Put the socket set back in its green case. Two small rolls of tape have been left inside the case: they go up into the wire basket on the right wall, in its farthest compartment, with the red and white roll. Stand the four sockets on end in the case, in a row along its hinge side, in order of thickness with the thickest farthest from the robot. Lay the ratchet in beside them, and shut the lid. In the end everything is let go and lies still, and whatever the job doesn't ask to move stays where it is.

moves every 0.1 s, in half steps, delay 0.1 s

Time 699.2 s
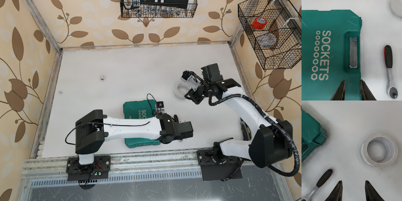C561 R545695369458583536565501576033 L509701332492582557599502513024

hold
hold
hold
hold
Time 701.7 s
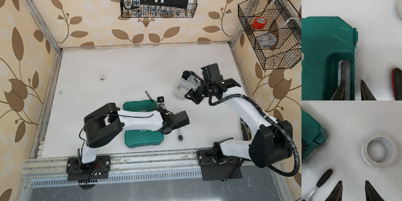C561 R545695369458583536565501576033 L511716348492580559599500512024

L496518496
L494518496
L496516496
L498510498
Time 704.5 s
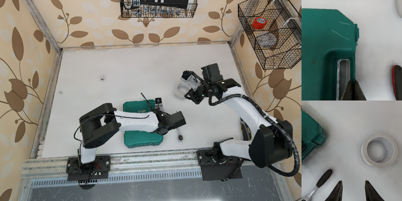C561 R545695369458583536565501576033 L511716347502581558599490511006

L512396503505502436500
L504392500505504434500
L498394500505504434500
L492398497505504434500
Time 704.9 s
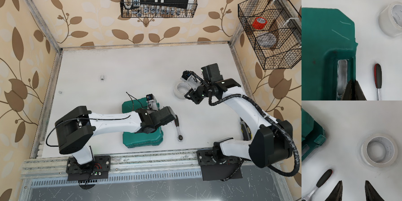C561 R545695369458583536565501576033 L507704346523577560593464510006

L486400495505506436500
L481404493505506436500
L477408490505508436500
L473412488503508436500
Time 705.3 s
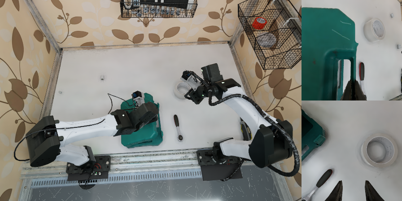C561 R545695369458583536565501576033 L500693345543566561579440509006

L471416486503510436500
L469422482501512434500
L470424478501514434500
L468428474501518432500
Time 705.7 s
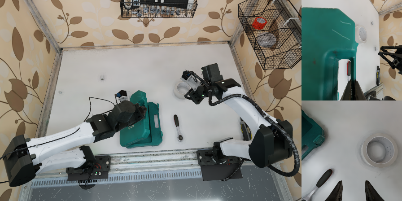C561 R545695369458583536565501576033 L491684344560550562560420507006

L468432468499520432500
L467438463499522430500
L467442459499526430500
L463454461501526434500
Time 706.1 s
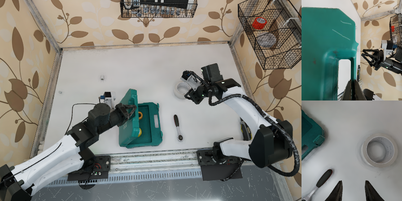C561 R545695369458583536565501576033 L480678343571529564534406505006

L459462461503526438500
L460480465502522450500
L458500471501518462500
L464502477502514476500
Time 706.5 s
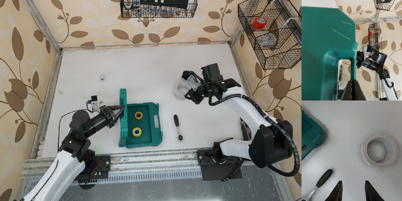C561 R545695369458583536565501576033 L468676341576507565509400501006

L465502483501510484500
L469506490501504492500
L468508496500498494500
L476508500500496498500
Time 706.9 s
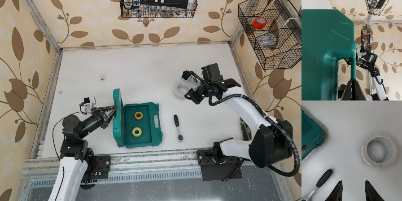C561 R545695369458583536565501576033 L462676341576502565502400500006

L480508504500494500500
L488508505
L490508505
L492502505
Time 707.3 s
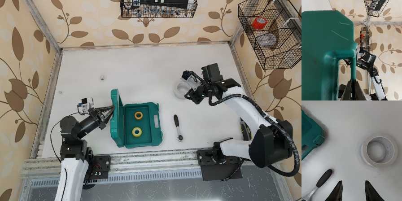C561 R545695369458583536565501576033 L460676341576501565501400500006

L492496505
L492492505
L492488505
L492488505
L492488505
L492488505
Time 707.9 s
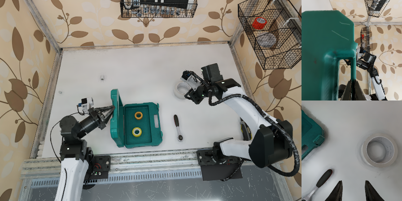C561 R545695369458583536565501576033 L460676341576502565502400501006

L494488506
L494488506
L492488505
L494488506
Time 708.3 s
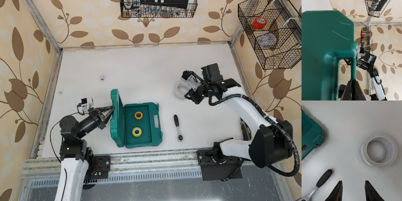C561 R545695369458583536565501576033 L460676341575502566502400502006

L494488506
L496488506
L496488506
L496488504
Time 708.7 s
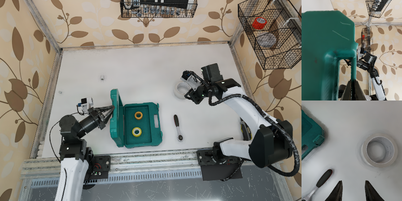C561 R545695369458583536565501576033 L460676341575503566502400502006

L496488504
L496490504
L496490504
L496490504
L498490502
L498490502
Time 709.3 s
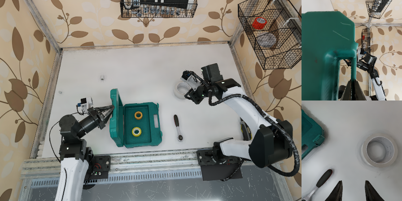C561 R545695369458583536565501576033 L460676341575503566502400502006

L500490500
L500490500
L500490500
L500490498
